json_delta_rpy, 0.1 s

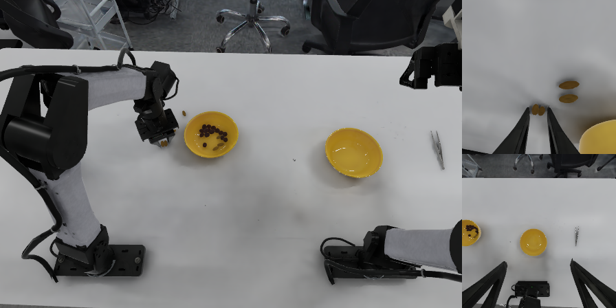R 276 -356 322, 47 1 -88, 0 -100 -1, 92. L 324 204 15, -2 1 -100, 45 -89 -2, 24. Camera -81 2 715, 46 1 -89, 1 -100 -1

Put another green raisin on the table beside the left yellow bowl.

{"left": {"position": {"x": 2.6, "y": -0.7, "z": 13.2}, "rotation": {"roll": -0.6, "pitch": -2.1, "yaw": 0.0}, "grip": 0.27}}
